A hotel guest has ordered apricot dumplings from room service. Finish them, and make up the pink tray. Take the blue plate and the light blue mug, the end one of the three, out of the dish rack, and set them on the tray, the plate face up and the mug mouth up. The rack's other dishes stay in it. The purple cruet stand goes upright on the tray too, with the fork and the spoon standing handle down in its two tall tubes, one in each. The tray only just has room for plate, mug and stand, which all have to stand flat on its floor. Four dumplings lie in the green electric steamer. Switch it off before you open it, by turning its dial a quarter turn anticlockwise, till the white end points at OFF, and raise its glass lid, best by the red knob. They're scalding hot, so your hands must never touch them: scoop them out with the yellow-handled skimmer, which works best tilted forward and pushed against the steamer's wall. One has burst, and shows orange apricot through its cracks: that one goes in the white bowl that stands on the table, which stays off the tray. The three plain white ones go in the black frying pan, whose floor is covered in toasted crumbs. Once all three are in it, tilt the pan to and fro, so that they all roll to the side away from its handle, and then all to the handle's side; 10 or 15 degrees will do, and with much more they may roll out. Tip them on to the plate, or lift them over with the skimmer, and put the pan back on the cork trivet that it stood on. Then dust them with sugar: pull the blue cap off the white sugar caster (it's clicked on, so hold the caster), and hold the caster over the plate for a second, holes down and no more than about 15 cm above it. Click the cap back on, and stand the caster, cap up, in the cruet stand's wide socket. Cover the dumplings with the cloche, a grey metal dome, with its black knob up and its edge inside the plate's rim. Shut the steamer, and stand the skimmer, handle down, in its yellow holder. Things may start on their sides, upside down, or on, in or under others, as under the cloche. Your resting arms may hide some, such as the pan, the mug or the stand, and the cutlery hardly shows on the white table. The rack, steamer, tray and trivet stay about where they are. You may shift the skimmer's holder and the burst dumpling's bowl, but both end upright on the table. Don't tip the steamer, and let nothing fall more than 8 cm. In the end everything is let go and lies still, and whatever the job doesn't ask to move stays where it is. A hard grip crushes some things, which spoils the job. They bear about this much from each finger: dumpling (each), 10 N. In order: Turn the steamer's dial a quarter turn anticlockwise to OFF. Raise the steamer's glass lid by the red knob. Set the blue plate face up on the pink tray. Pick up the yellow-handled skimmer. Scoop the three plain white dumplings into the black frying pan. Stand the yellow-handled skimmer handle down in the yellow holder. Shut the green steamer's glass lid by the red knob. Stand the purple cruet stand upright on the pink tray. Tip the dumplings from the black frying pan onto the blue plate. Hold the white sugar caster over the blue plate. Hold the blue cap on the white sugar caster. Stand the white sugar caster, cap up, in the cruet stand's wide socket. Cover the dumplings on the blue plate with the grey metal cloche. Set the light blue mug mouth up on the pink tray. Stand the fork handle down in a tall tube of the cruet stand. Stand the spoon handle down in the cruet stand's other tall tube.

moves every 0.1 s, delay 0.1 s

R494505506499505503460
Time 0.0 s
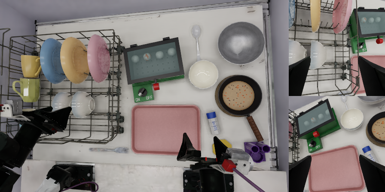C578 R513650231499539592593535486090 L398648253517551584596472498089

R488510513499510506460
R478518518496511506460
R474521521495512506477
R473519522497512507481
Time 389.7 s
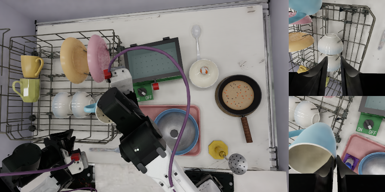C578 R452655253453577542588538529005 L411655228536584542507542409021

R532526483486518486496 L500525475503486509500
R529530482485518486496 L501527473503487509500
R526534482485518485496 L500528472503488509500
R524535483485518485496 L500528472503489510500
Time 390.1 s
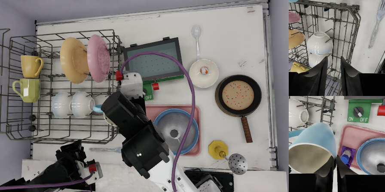C578 R458657250464584541593534513005 L415662217528586542506542410021

R521540481485518484496 L501530474503490510500
R518544479484517483496 L502533475503490510500
R516545480484516483496 L500532480503491509500
R515548481483516482496 L501533482504492508500
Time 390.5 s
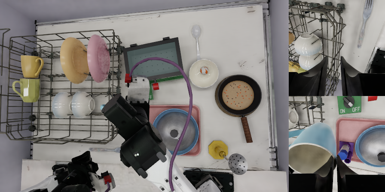C578 R460662246474589538596529498005 L419671207521589541503541409021

R514552483482517481496 L501535484505493507500
R514550486484514482496 L501530489505494506500
R512554487485513482496 L503534492505495503500
R512555488486512483496 L505536495506495500500
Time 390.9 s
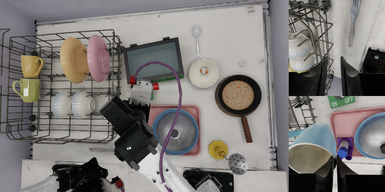C578 R460669244484593532596522484005 L420680201513591540501540408021

R510559489488510484496 L503543496506496500500
R510564491490508486496 L502547498506496500500
R513563489491505486496 L501544501506496499500
R516557488492503486496 L500538502507497499500
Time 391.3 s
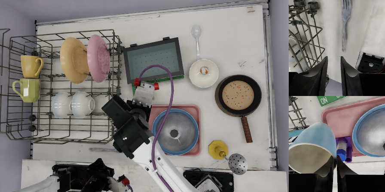C578 R461681242491596525596515476005 L420693198510591540501540408021

R517550488492502486496 L501531503507497498500
R515540489493502487496 L501521504507498498500
R514532490494501488496 L499518505506497499500
R514526490494501488496 L496516505506498500500
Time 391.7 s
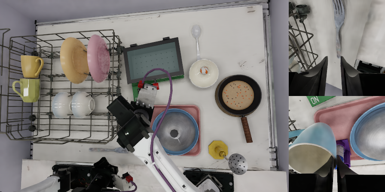C578 R461688241493597524596513475005 L421700197510591540501540408021

R515524490494501488496 L494517504506498501500
R516524489494501488496 L492516504506498502500
R516524488494501488496 L493514504506498502500
R516522489494501489496 L493513505506498501500
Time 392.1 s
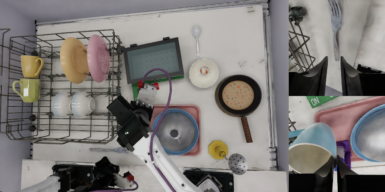C578 R462690241496597523596510474005 L420704197509591540501540408021

R513515491495501491496 L492514505506498502500
R509506494497500495496 L491514504506498502500
R505500496499500497496 L492511504506498502500
R503499497 L493507505506498501500
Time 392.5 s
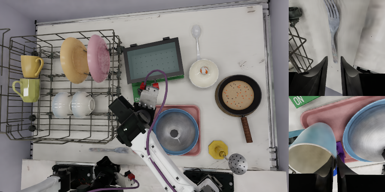C578 R465694239503598519596502473005 L420707196508591540500540408021

R501499498 L493504505506498501500
L493504506506498501500
L492504506506498501500
L492504506506498501500
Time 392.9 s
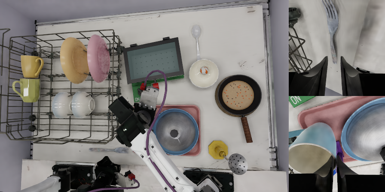C578 R465694239504598519596501474005 L420708196509591540501540409021

L493503505506499501500
L496500504505499500500
L499499503503499500500
L500499502
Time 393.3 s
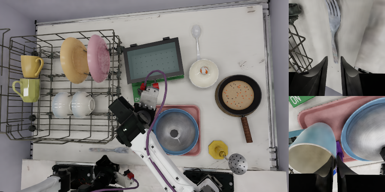C578 R465694239504598519596501474005 L418708197507589545501545411021

hold
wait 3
R498502503501500502496
R496506505502500503496
R497512504502500503496
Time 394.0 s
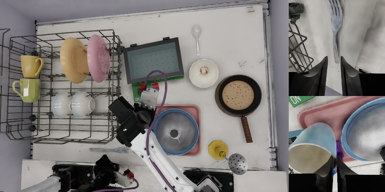C578 R465695239504598519596501474005 L418708198507589546502546411021

R498515503502500503496
R498514503502500503496
R497511504502500503496
R496507505502500503496
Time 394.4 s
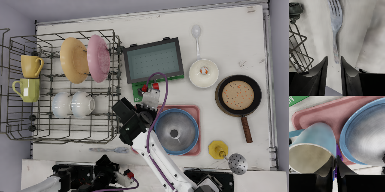C578 R466700238505598518596500474005 L418708198507589546502546411021

R497505504502500502496
R497503504
R498503503
R498503503
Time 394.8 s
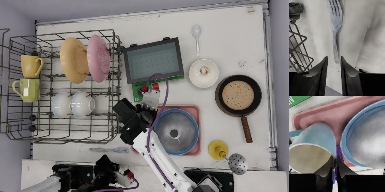C578 R466701238504598519596501474005 L418708198507589546502546411021

R498502503
R499503502501500502516
R499503502501500502516
R499502502500500501515
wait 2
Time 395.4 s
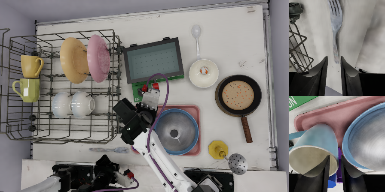C578 R465702239503598520596503474020 L418708198507589545502545411021

hold
hold
R504492495498500499500
R507485490497500497500
R504476490
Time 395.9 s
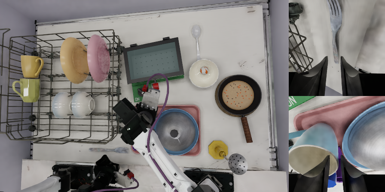C578 R466702238504598518596501474020 L418709198507589545502545411021

R500467494500500500500
R497468497
R497472496502500502500
R498483495
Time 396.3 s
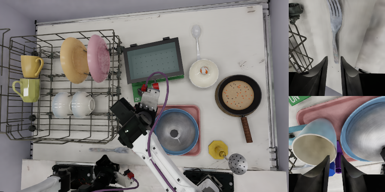C578 R465693238502598520596503474020 L418708198507589545502545411021

R499490495
R498494496
R498495498
R497495498
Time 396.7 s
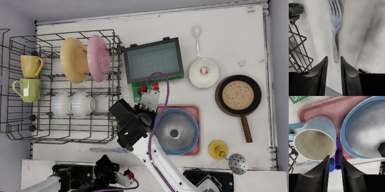C578 R466692237503598519596502474020 L418708198507589545502545411021

R497494498
R497495499
R498496499
hold
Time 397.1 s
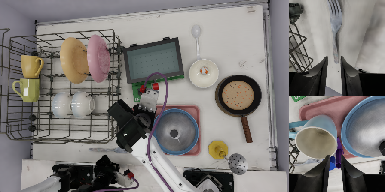C578 R465691237502598520596503474020 L418708198507589545502545411021

hold
hold
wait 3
R506493512504496500507 L506505503500502498500
R513485523508491500507 L513510506500503495500
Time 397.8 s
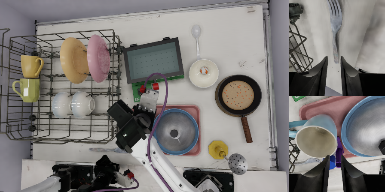C578 R465691236502598520596503474021 L418708198507589545502545411021

R519477534512491501505 L512515508500503496500
R523473541514492501500 L507519510500503497500
R524473545515493501500 L500523510
R517481536512493500500 L497519507
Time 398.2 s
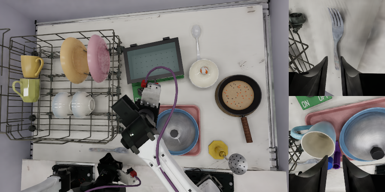C578 R470683245497596529598509480026 L421712200511589545502545411021

R518486537512493499500 L498518506500502501500
R520487539512493499500 L498517506
R523484546514494500500 L495520507500500502500
R519486539512495500500 L493517506
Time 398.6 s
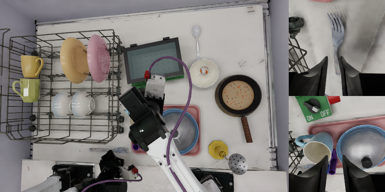C578 R475679253496593536598510485026 L422715202510589545501545411021

R518489539512494500500 L494514504
R519492540511493499500 L495513503
R523494546511493499500 L494513503
R519495540509495499500 L493512503
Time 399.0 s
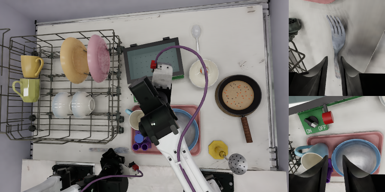C578 R482676262494590544599511489026 L421718203510589545502545411021

R518502541508494498500 L493511502499501502500
R517510541507493497500 L493510502
R522515547506493497500 L492511501499501503500
R520514541505495497500 L492510501
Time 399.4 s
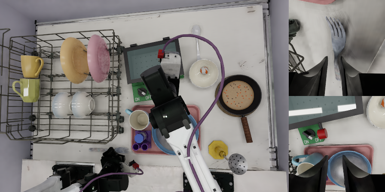C578 R488675271494587549599511493026 L421719204509589545501545411021

R521512543506494497500 L492509500
R520511544507493497500 L492507500
R523512549508492497500 L492507500
R520512542506494498500 L492507500
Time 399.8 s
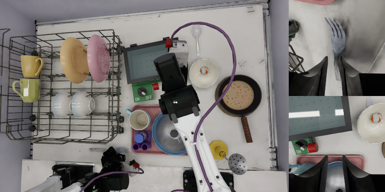C578 R495677281495585552600508497026 L421720204509589545501545411021

R522513542506494497500 L494505500
R521512543507493497500 L498502500
R525512549508493497500 L499502500
R521512541506494498500 L499502500
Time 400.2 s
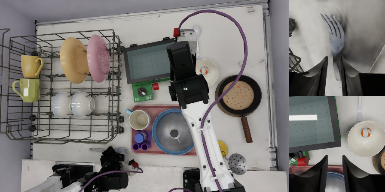C578 R501679290494583555600506500026 L419721204508589544499545411021

R524513542506495497500 L499502500
R523512543507495497500 L499502499
R526512549508494497500 L499502499
R522512542507495498500 L499502499
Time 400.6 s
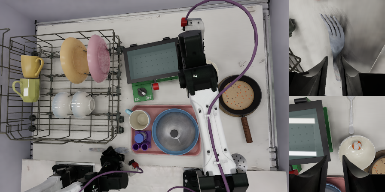C578 R508681299495581558600504503026 L419721204508589544499545411021

R525515542507496498500 L499502499500499499479
R524517543508496498500 L499502499500499499479
R523517546509496498500 L499500500500499500489
R522526546508497498500 L493493498500499503492
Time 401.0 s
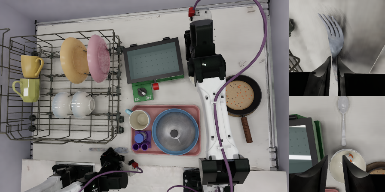C578 R514683307496579561600502504026 L419721204508589544499545411009

R519534544507498498500 L486485496499498506492
R513528534506498499500 L486485496499498506492
R507534529505498499500 L490475496500498504492
R504535525505498499500 L499467497
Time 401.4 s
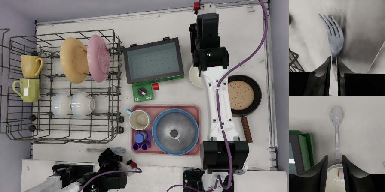C578 R518692316496578563600501504026 L415720204503590544498544410009

R504533523505498500500 L504467498
R504541517502498499500 L507468498501499498492
R505544510499498499500 L505473497501500498492
R504544507498498499500 L504475497
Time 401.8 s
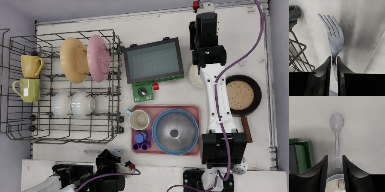C578 R518696320496575566600501505026 L416714203504590544499544410009

R504542506497498499500 L506475498
R504538505 L507477498
R505535505 L506479499501500497492
R505530504 L505482498
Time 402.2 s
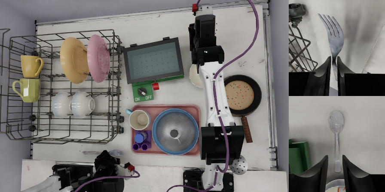C578 R518702321496577564600501505026 L417710203504590544499544410009

R505526504 L506481499501500497492
R505525503 L508481499501500497492
R506524503 L510479499501500496492
R506524502 L510479498501500496492
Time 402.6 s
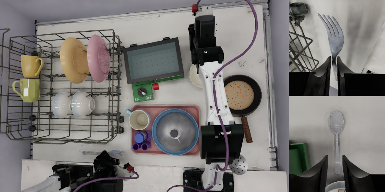C578 R518703321496576564600501505026 L417709203505590544499544410009

R505525502 L508481498501500496492
R503522501 L507484498501500497492
R504514501 L505486498
R503503502 L505487499
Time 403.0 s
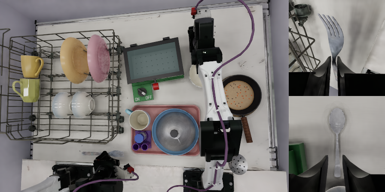C578 R517709321496578563600500507026 L418707203506590544500544410009

R503495503 L506487499
R501494503 L506487499
R500495501 L506488499
R499496500 L503492500
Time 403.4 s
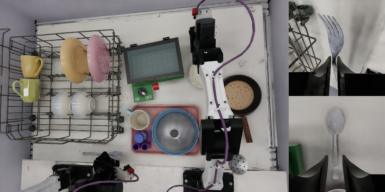C578 R518710322496577563600500507026 L419705203508590544500544410009

R499496500 L500497500
R500496500 L498500501
R499496500
R500496500
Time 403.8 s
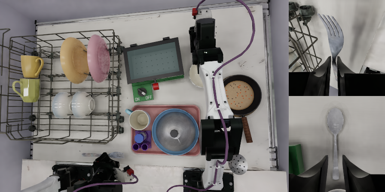C578 R518710322496577563600500507026 L419704202508590544501544410009

R500496500
R499496500
R499496500
R500496500
R500496500
R500496500
R500496500
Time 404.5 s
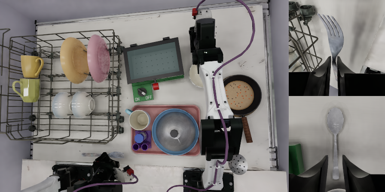C578 R518710321496578563600500507026 L419704203508589544501544410009

R500496501
R499496501
R499496501 L508493502501500495492
R500496501 L518486503502499489492
R500496501 L530473505503498480492
R500496501 L542462507504498473492
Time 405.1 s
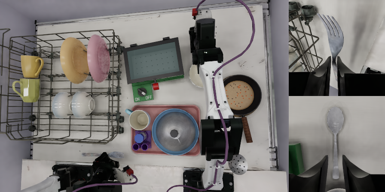C578 R518710321496578563600500507026 L420703203510589545502545411009

R500496501 L550454509504497468492
R500496501 L552452509505497467492
R500496501 L550454509504497467492
R500497501 L549455509504496467492
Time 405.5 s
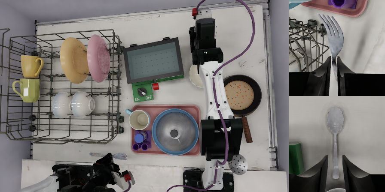C578 R518710321496578563600500507026 L430692205531582549515546413009

L547455509504496467492
L547454509504496466492
L545454509504496464492
L545453509504497463492
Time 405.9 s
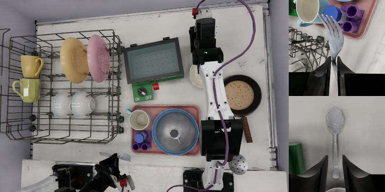C578 R518709321496577563600500507026 L441681206550569553529544415009

L542455509504497462492
L538461509503497463492
L533467508503497463492
L532467508503497463492
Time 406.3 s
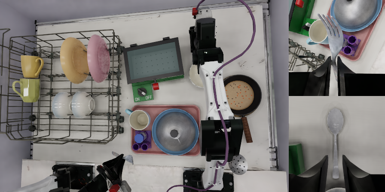C578 R518709322496577563600500507026 L449673208565552556541537417009

L530466508503497462492
L528463508503497461492
L526462507503497460492
L524460507503497459492
